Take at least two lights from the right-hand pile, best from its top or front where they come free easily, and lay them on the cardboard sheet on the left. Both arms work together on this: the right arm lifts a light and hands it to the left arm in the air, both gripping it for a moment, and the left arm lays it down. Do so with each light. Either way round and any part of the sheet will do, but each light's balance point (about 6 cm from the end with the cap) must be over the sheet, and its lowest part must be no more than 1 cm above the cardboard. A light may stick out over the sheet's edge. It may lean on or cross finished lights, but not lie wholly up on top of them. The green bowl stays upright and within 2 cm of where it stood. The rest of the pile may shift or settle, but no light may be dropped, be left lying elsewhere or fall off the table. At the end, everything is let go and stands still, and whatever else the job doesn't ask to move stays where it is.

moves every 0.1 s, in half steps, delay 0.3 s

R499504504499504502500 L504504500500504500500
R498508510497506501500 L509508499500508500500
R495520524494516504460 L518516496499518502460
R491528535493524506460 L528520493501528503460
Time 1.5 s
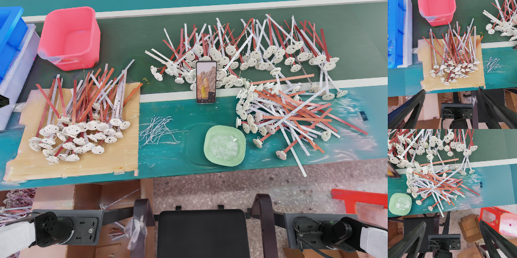C568 R611581294501589546600499500092 L388581294499588547600500501092

R490540550490534509466 L544526491502540501473
R492546557490544509484 L554526488504550501491
R491552563488550510492 L560528488504556500500
R491552563488554510500 L562530489504558500500
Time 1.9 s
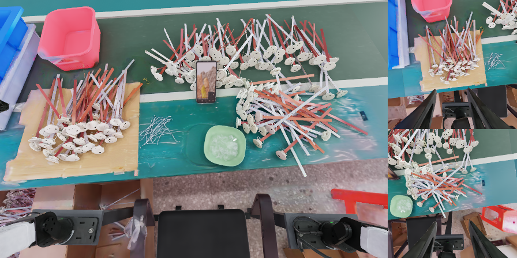C568 R610585298501590543600502494049 L390586293502590543600501494050

R493550566489556511500 L564532488504558500500
R490540571494556511500 L564532488506560500500
R491532576496556509500 L563532487506560500500
R488528577499556508500 L563532487504558500500
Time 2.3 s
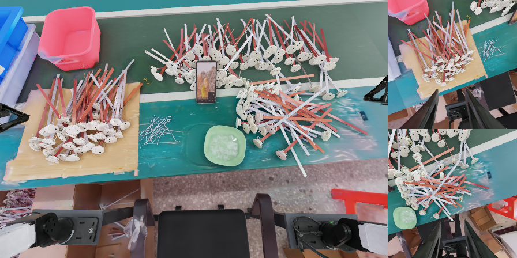C568 R607596306504595531596505473038 L397593291512591539595501470044

R488530577497556507500 L563532487505558498500
R488532577496556509500 L563532487505558498500
R487534574495556509500 L561532486505558498500
R487536574495556509500 L563532487503558497500
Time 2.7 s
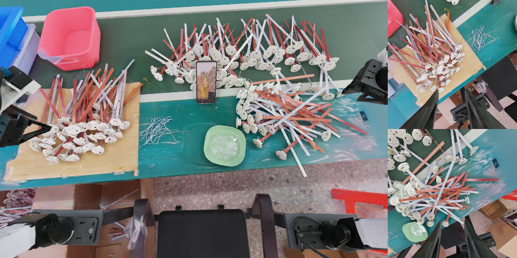C568 R605606317506598521586506449038 L406600289522592533583501444044

R489518553500540504500 L544520491503542497500
R490510543501532503500 L545524493501542496500
R492500538503526503500 L545528493501544496500
R493498536506520502500 L541526494501538496500
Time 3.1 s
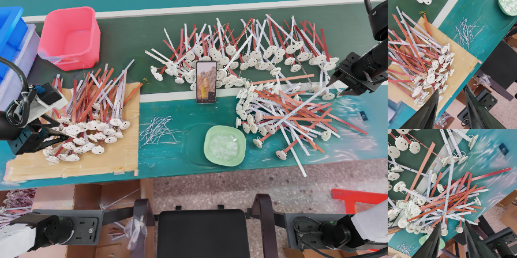C568 R604615327506599511570504429038 L414607287529592525565501424044

R493500523504512501500 L539522493501534496500
R494492515504508500500 L536518494502532494500
R493488514506504500500 L534518494500530494500
R493488514506502500500 L530516494500526496500
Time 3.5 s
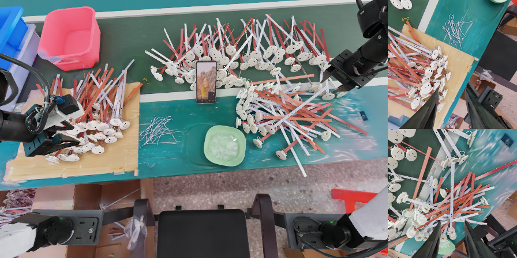C568 R603617331506599509561504421038 L419611285532593519550500413044

R493488512 L527512495500522494500
R493488512 L527510497500520494500
R495488513506502500500 L525512496500520494500
R495488513 L527510497500520494500
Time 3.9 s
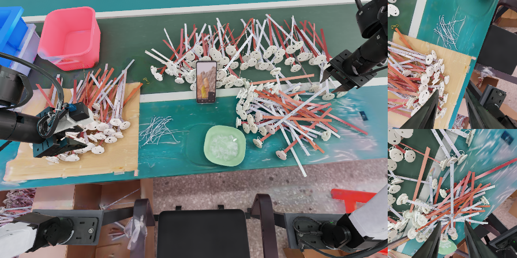C568 R603618331506599509559504419038 L423614284534593514538500408044

R493490512 L526510495500518496500
R493488512 L520506497500514494500
R494490511 L516504497500510494500
R494490511 L513502499500506494500
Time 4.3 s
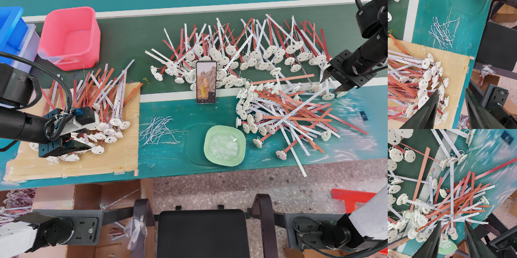C568 R603618331506599509559504419038 L425616284535593511531500405044

R494490511 L513500500500506494500
R494490511 L513500500500504494500
R494490511 L513498500500504494500
R494490511 L511498498500504494500
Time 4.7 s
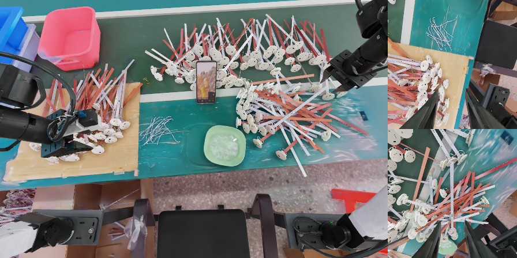C568 R603618331506599509559504419038 L426617284535593510528500404044

R494490511 L511498498500504494500
R496490511 L511498498500504494500
R496490511 L511498498500504494500
R496490511 L511498498500504494500
R496490509 L511498500500504496500
R496490509 L508498501
R496492509 L504500501
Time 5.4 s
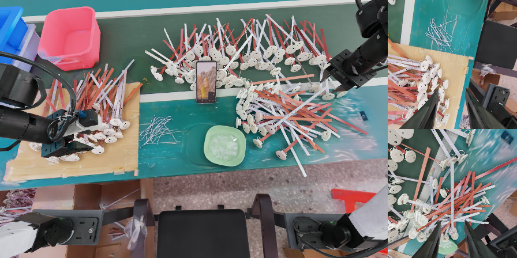C568 R603617331506599509559504419038 L426617284536593510527499404044

R496492509
R496492509
R495492509
R496492509
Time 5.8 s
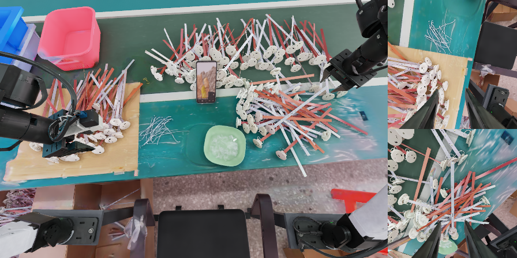C568 R603617331506599509559504419038 L427617284538592509526499403044

R496492509
R495492509
R496492509
R496492509
R496492509
R496492509
R496492509
R500498511
R504506512502500501500
R517526517498500499500
R528544521496500500500
R537560527493498502500
R548568526493498502500
R542560524
R529556519497496501500
R515554510
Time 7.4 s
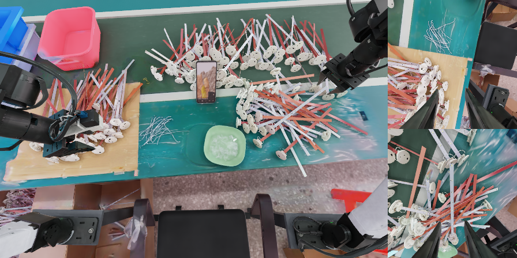C568 R606625334505600505558501419038 L427617284538592509526498403044

R509560504495498502500
R510560497493498502500
R510552495493500502500
R510538495494500500500
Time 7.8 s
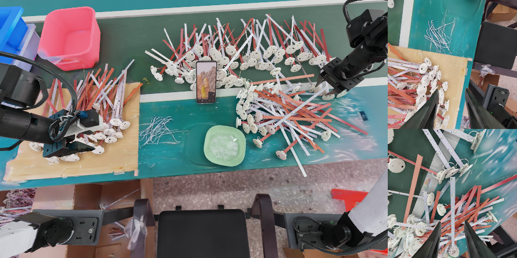C568 R610633338505600505559501419038 L427617284538592509526498403044

R508534495
R507534494
R507534494
R505534493
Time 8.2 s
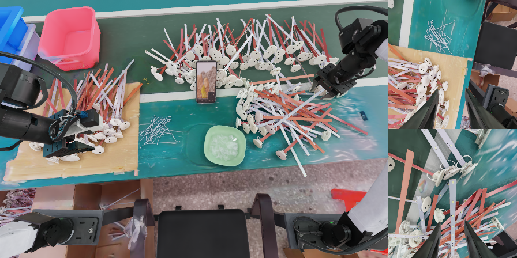C568 R610638338505600504559500419038 L427617284538592509526498403044

R504532495
R505532493
R505528493
R505522493
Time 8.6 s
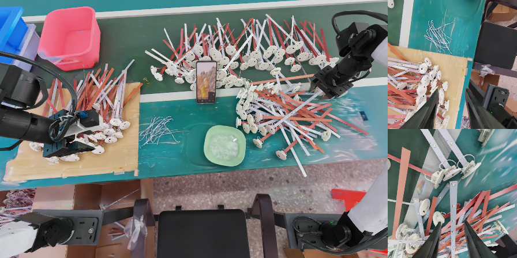C568 R610641338505600504559500419038 L427617284538592509526498403044

R505520493
R505518493
R505518493
R504516495
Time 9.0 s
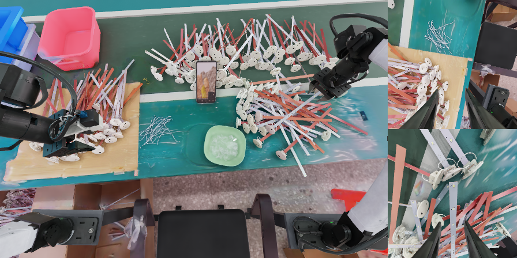C568 R610643338505600503559500419038 L427617284538592509526499403044

R504516495
R506516496
R506516496
R504516495
R504516495
R504516495
R506516496
R506516496
R504514495
R504512495
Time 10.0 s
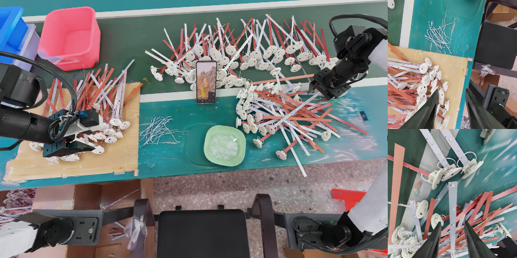C568 R610643338505600503559500419038 L427617284538592509526499403044

R504512495
R506512496
R506510496
R505510498
R506510496
R505510498
R506510496
R505510498
R506510496
R505510498498498499463
R506510496498498499463
R503510497498498499487
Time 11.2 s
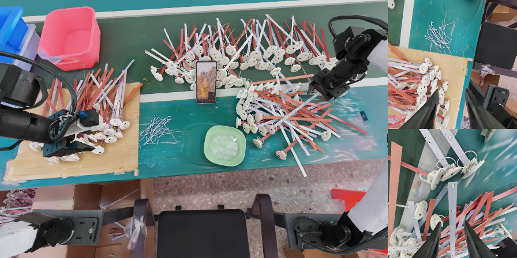C568 R610644338505600503559499419038 L427617284538592509526499403044

R506510496498500499491
R506510496498500499491
R506510496498500499491
R506502496
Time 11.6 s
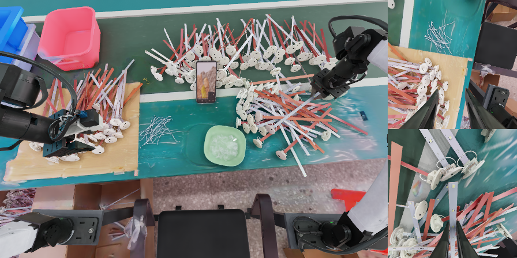C568 R610644338505600503559499419010 L427617284538592509526499403044

R506494496500498500491
R505474498502500501492
R505454498504500500491
R504424501509500499492
R505394510518500498492
R506396517520500499491
R491386512522500498492 L506498500
R477380504522502500492 L513498500
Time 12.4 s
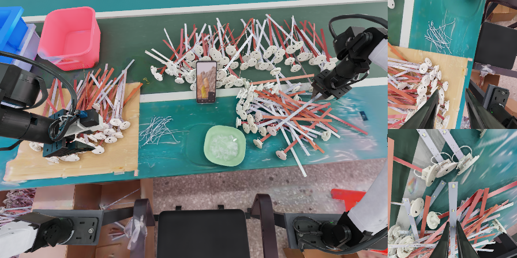C568 R610642336505600499559497419010 L427617284538592509526499403044

R471376498522504500491 L519498501
R447392493522506500492 L530496500500496500500
R426414485519508501492 L540494502500494500500
R415434475514510503492 L546494502500492500500
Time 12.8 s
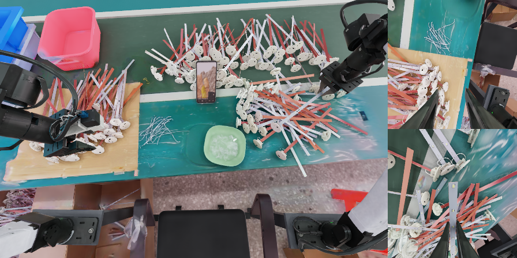C568 R609632335505600502558499419010 L428616284538592509525499403044

R441454474507510503492 L527498502499490502500
R445468469506512502492 L535496503497488503500
R439474464503512503492 L549494506499488504500
R424472459503512503492 L566492507501488503500
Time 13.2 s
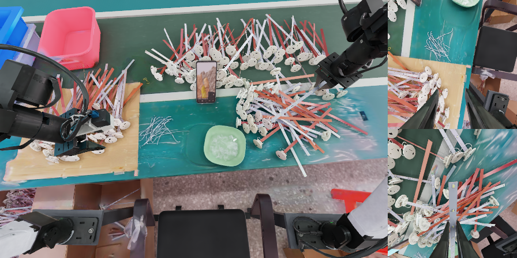C568 R598622334504600508558504418010 L436615284540591510523500403044

R440468471506510502491 L541496505499486504500
R442468472507512505492 L543496505499484504500
R437470468505514504492 L553494507499484504500
R425472461505514504492 L568492506500486504500
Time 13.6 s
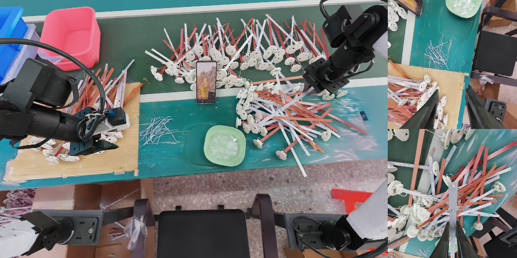C568 R588623328504600505555502417010 L446614284541591511524501403044

R438472470507512505492 L544496508500486504500
R441472469505512504492 L543496510500484504500
R437472468504514506492 L551494511501484503500
R425474461504514506492 L569490511503486503500
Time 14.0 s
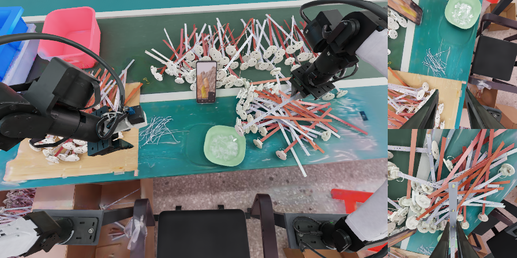C568 R577623324504600504552501415010 L456612284540591511526501403044

R441474469504512506492 L546496509501486503500
R442472467504512508492 L545496511501486503500
R436472465504514508492 L553494511503486503500
R423474460504514508492 L570492511503486503500
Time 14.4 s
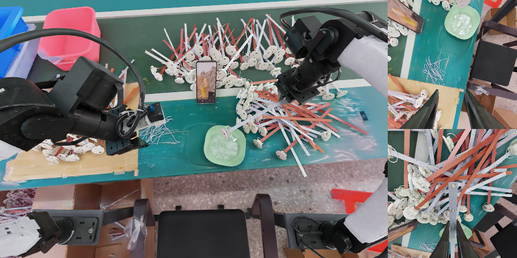C568 R566624320504600503549501413010 L467611285540591513528501404044

R440474467504512508492 L548498509502488505500
R442474467502512507492 L544506514503486503500
R437476468502514507492 L551510517503486503500
R423476465502514507492 L566514516503488503500
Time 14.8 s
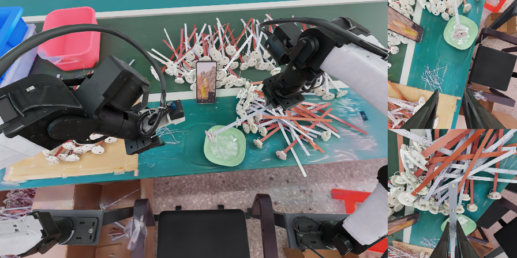C568 R556624315502600502546501411010 L477609286541590514531501405044

R434476475504512508492 L547514511502490505500
R451482484502512507492 L535530515502490505500
R463488490500510504492 L527536519505490504500
R469490493500508504492 L527544519503492503500
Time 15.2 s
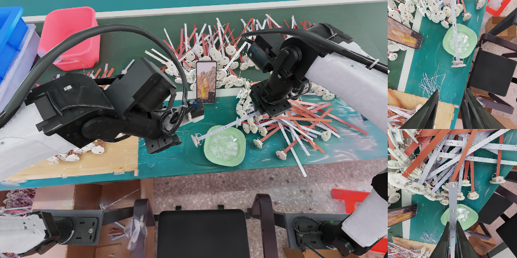C568 R546623310501600502543501410010 L488611287540590515533501406044

R466490489500506504492 L520544514502492505500
R469488491500506504492 L515540510502492507500
R478488496500504504492 L504532506502494507500
R485488499 L502530507502494507500
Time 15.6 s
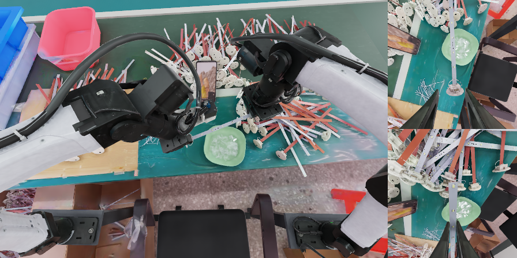C568 R541623307500600501539501408010 L494615289541590517534502406044

R489486500 L501526509502494505500
R489486500 L500532506500494506500
R489488500 L499536504499494508500
R491488501 L499536504499496508500
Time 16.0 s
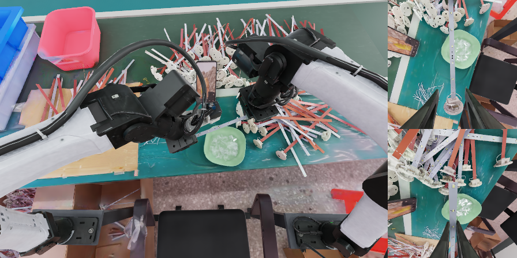C568 R539623307499600501538501408010 L497618290541589517535502406044

R491488501 L499536504502496507500
R491488501 L497532503502496507500
R491488501 L492528499499496508500
R491488501 L488530498498496510500
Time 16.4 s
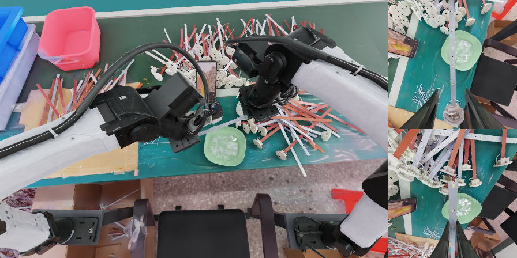C568 R539623307499600501538501407010 L498620291541589518535502406044

R491488501 L487528500498496510500
R492490499 L487526500499494508500
R494494498 L487526500499496508500
R496498499 L487524500499496508500
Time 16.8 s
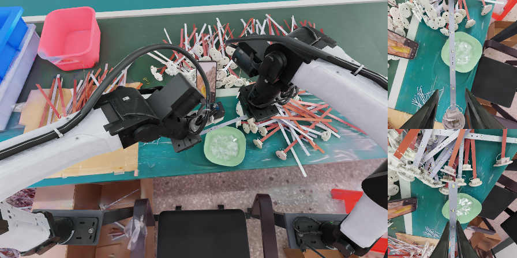C568 R538622307499600501538501407010 L499621291542589518535502406044

L487524500499496508500
L487524500501496509500
L487524500501496509500
L487524500501496509500
L487524500499496508500
L487524500499496508500
L490522498499496508500
L490520498499496508500
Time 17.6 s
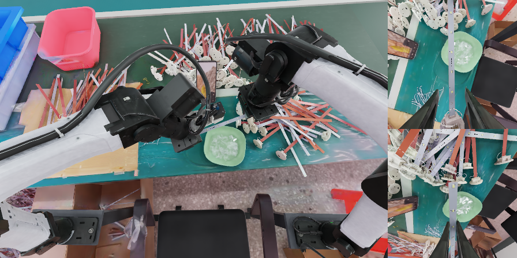C568 R538621307498600501537502407010 L499621291542589518535502406044

L490520498500496506500
L490520498500496506500
L490518498500496506500
L492516499500496506500
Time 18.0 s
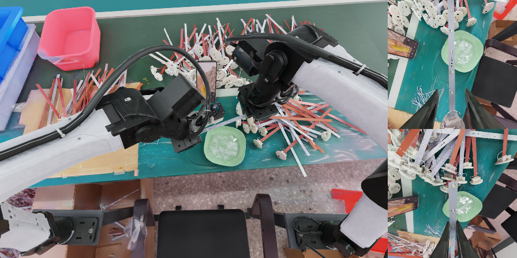C568 R538621307498600501538502407010 L499621291541589518536503407044

L492516499498496506500
L492516499498496506500
L492514499498496506500
L492514499500498506500
L492514499
L492514499
L492514499
L492514499500498506460
L492514499499498504460
L492512499499498504480
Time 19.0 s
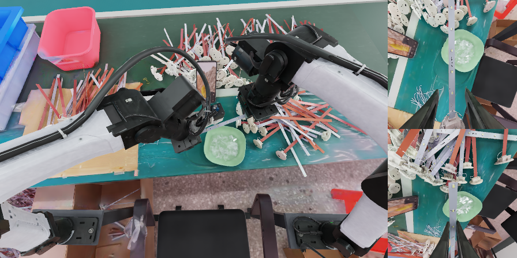C568 R538621307498600501538502407010 L499622291540590518536503407044

L492512499499498504491
L492512499499498504491
L492512499499498504491
L492512499
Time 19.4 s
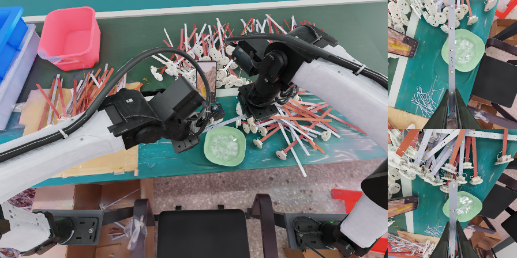C568 R537621307498600501538502407010 L499623291540590519536503407009

L492510499
L492510499
L494510500
L494510500
L494510500
R500498500503500499528 L494508500
R500498500503500499528 L494508500
R500498500501500498520 L494506500
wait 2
L500496500
L500496500
